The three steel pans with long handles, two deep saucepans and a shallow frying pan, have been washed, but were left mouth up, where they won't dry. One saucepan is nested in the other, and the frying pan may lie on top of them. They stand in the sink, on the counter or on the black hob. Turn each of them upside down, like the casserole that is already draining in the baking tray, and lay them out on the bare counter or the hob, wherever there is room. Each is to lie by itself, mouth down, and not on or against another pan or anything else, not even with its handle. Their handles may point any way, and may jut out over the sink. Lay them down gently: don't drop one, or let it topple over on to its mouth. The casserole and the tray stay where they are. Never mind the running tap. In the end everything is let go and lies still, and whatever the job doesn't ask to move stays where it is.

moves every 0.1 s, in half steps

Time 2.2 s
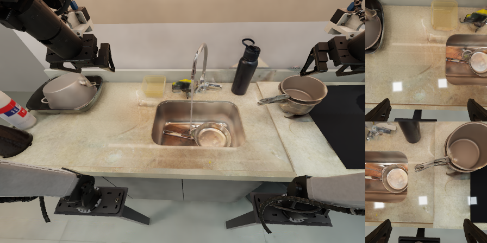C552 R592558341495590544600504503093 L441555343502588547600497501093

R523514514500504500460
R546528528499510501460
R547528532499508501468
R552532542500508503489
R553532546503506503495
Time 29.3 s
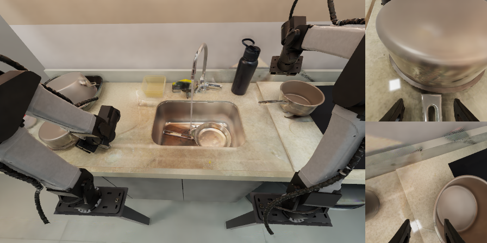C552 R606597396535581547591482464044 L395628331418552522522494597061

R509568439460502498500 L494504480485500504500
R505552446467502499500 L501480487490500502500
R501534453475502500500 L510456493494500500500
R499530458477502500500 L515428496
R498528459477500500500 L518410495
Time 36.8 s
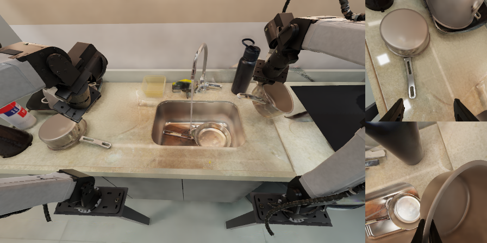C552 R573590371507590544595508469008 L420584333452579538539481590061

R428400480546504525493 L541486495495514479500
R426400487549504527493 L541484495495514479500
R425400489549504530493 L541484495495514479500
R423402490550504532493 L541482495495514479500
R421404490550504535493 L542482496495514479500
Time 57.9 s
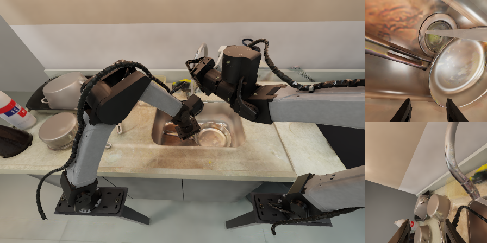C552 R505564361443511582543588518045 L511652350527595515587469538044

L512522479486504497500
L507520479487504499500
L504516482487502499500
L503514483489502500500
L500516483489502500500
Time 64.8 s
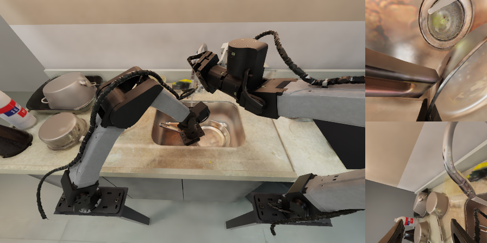C552 R508562362441516579544589515061 L515656345525596512588473538003

R514498497489494497500 L570386557548498488497
R515498496484492496500 L546396547557498502497
R515502496483490495500 L525406541561496512497
R514504494482488493500 L504408542564494515497
R515508490482488493500 L489404548568492513497
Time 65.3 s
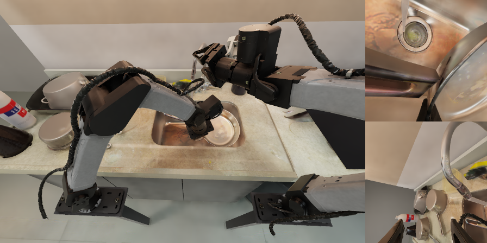C552 R512559362439522576544589510061 L521639347521592534591469527003

R515510487479486493500 L481398554571494513497
R515508484479486493500 L481392557572494514497
R515506484479486493500 L488388564575496514497
R514508486479486493500 L493386565575498514497
R512510484479486493500 L495390559574502519497
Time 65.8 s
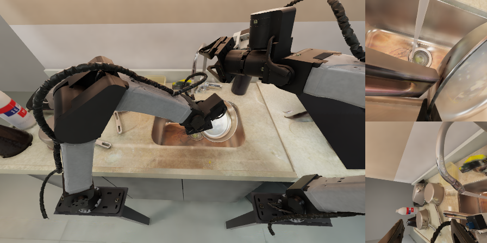C552 R516557361435531569545589503061 L516626349511580559596477514003

R514512486480486492500 L501394554571504519497
R514512483480486492500 L504398551570506520497
R515512481480486492500 L504400548568508522497
R512514481480486492500 L502400547567508520497
R512516481480486492500 L501396545565508522497
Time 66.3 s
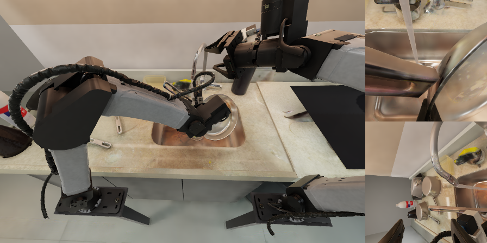C552 R520555360432538562547588497061 L514617351507566574600496494003

R510518481480486492500 L496392541564510520497
R511520483480486492500 L495388537563510519497
R511522483479486490500 L492386531560512519497
R511524483477484492500 L492384528558512517497
R508530483476484490500 L493384524557512516497
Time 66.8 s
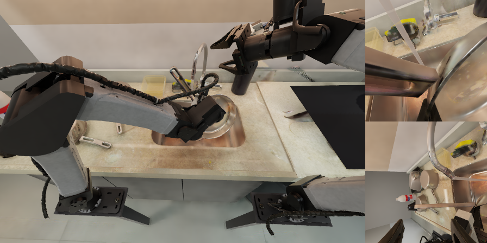C552 R524552357429545555548587491061 L510607351509554584594523475003

R507534482476484490500 L492386520555512515497
R504536479476484490500 L493388518553512515497
R505534480476484490500 L492388517553514515497
R507532479477486492500 L492388514551514513497
R507530479476486493500 L493386513550514512497
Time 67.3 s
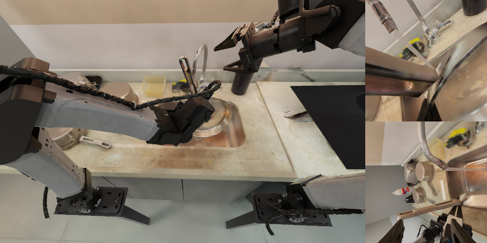C552 R526553354427552545551585485061 L505598350515543589577551462003

R507532476476486493500 L496386513548514511497
R505532477476484493500 L497386511548516508497
R505534477476484493500 L497390511548516508497
R505534474476484493500 L502392510545518508497
R505532474476484493500 L510394510544520509497
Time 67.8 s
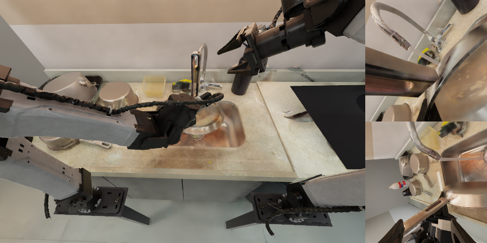C552 R529554351426558535554582480061 L501590348521535591552575459003

R505528472476484493500 L514394508543524508497
R505528474476486493500 L516396510541524506497
R505530474476486493500 L517398511541524506497
R504532473474486495500 L521400512540524508497
R504532473476486496500 L524404510540524508497
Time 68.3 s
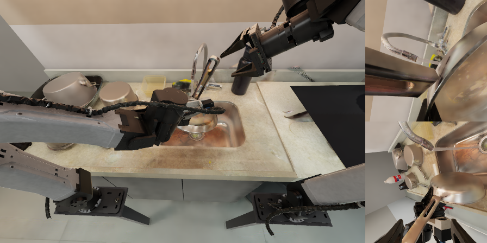C552 R530554347426562525557578475061 L501583347531531590521590462003

R505530472476486496500 L528408511538524509497
R505528472476486496500 L530410509538524509497
R504526476477486498500 L534414511537524511497
R502526477477488498500 L537416511537524511497
R502526477479488496500 L540418511536526512497
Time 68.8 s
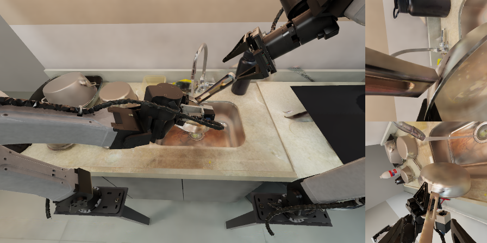C552 R532555344426565517560575472061 L503580346538531587492595469003

R502524477480488497500 L543418511536526512497
R501522479482490499500 L543416508533522507497
R501522482482490499500 L545412508531520499497
R500522483482490499500 L545408508530516492497
R498520487484492499500 L545408508528514488497
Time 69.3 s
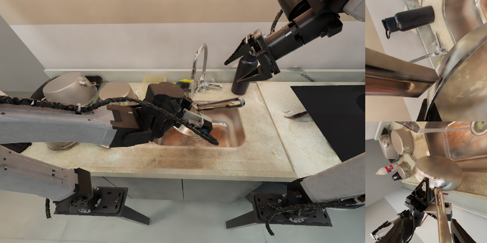C552 R533556341426567510562573470061 L506582344543538582461590479003

R497520489486494500500 L545410505527514487497
R497518492489494500500 L543412508525510483497
R497518494489496500500 L540412511524508476497
R496518496489496500500 L537410514522504469497
R496518496489496500500 L536408515521502464497
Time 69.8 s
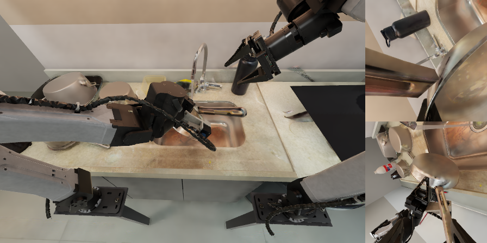C552 R533556341426567509562572469061 L507583343544540581451586484003

R497516497492496500500 L534408516519500463497
R497510497494498500500 L534408516518500462497
R499504496 L533412515518500462497
L529424514516500466497
L523438511514500469497
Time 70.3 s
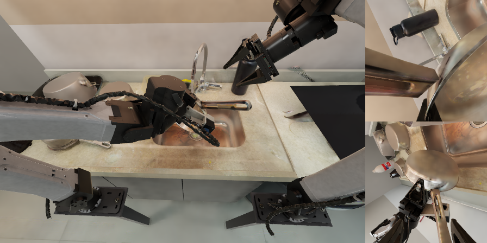C552 R533558340426567505562571467061 L509577344546535582456589487003

L519450510512500473497
L517456508511500474497
L516460507511500477497
L513468507508500480497
L510476504505500486497
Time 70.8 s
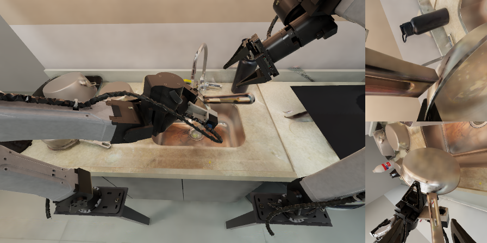C552 R533558340426567505562571467061 L511573345548528583463592490003

L507484504504500490497
L503490503503500494497
L501494501
hold
hold
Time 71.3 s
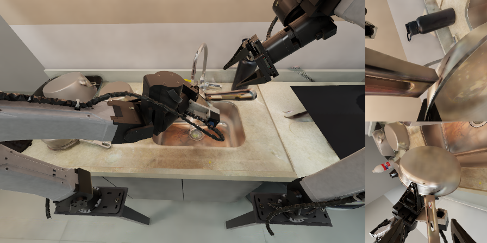C552 R533558340426567505562571467061 L511571345549525583466594492003

hold
L500504500
L499504499
L499504499
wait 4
R484514482500500508500
R468530464500502517500 L500504500
R460532455499502521500
R451516470505502521500
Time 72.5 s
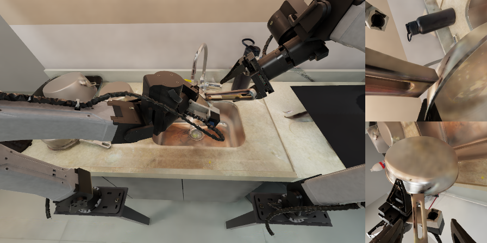C552 R530566333424565503559571463061 L511571345549525583466594492003

R452504492509502520500
R455506501509504517500
R460506503506504514500
R469498506506502511500
R473494510507502510500
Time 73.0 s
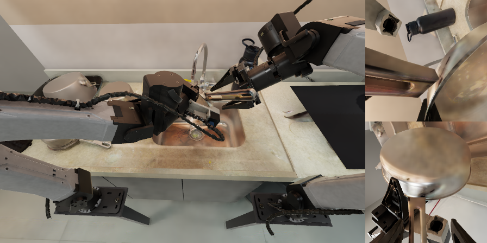C552 R523569331420559505554576462061 L511571345549525583466594492003

R476496510507500507500
R477500506506500506500
R479500505504500504500
R480500506
R482502507
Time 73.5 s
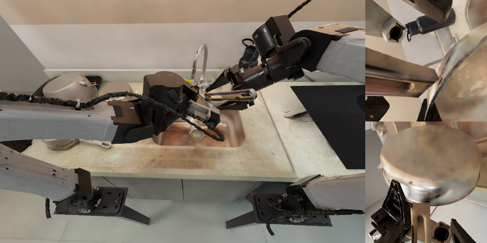C552 R520570331418557505552577462061 L511571345549525583466594492003

R487500507506500500491
R492500509506500500490
R494500509506500500494
R496500507
R496500507
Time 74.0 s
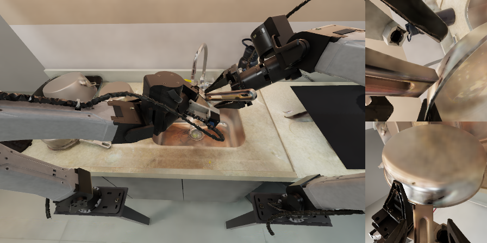C552 R519570331418557505551578463053 L511571345549525583466594492003

R497500506
R497500506504500499460
R499502504501500499460
R499500504501500499466
R500502503501502499475
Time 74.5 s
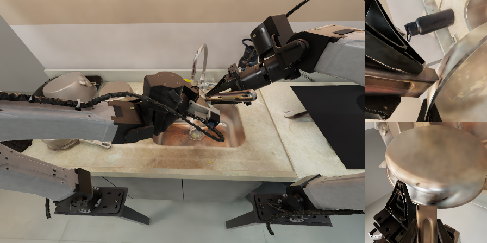C552 R519570332418556506551578464026 L512571345550525583466594492003

R500502503501502499475
R500502503501502499475
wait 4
R493484504509498506490 L497498500500500500540
R489466509514494511490 L497498500500500500540
R487452510520492517490 L497504500499500501528
R482430513526490525490 L494518497497500509500
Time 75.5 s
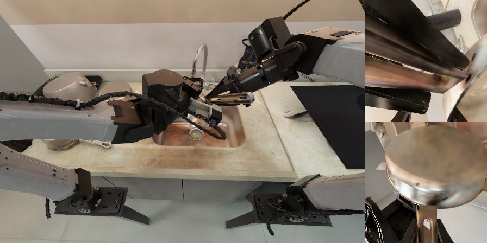C552 R519572331419559506553577464026 L512569345551522583470595493043

R499438524527490521490 L481514473496500510500
R516448535526492517490 L469510451496500510500
R544458523526494508490 L458510440496500510500
R567470514525500497490 L458516437496500510500
R569476503525500491490 L462526450495500511500
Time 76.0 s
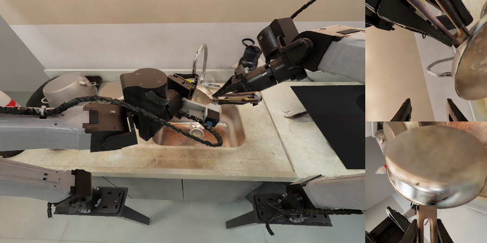C552 R527574335423563510556575464026 L508558337553514584478598498044

R571464490530498490490 L465560461489498523500
R570450485537498491490 L468586467486496531500
R562442485539496494490 L474592472485498536500
R566442495542500491490 L480590481486498534500
R569446500541500487490 L484588493488498533500
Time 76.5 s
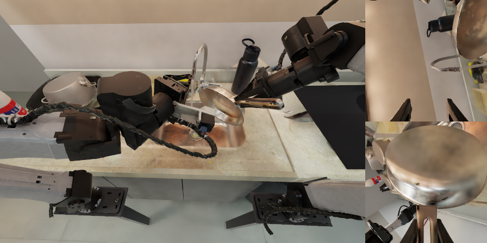C552 R542575333436574521565567465026 L504556331553513584481598497044

R558450503538500489490 L490590496488498533500
R564452509538502487490 L491590497488500533500
R567450512541502484490 L491588497488500533500
R558450515539500488490 L493588496489500531500
R564452517541502484490 L494578497489500528500
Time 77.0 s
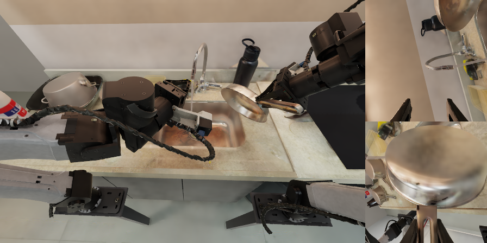C552 R558576333451581533572559464026 L503561331551518584475597495044

R567456520544502481490 L497558497492500523500
R560456522542502482490 L499536499496500516500
R568460524542504480490 L499520499497500509500
R571462530543504478490 L500510500
R567462534543502478490
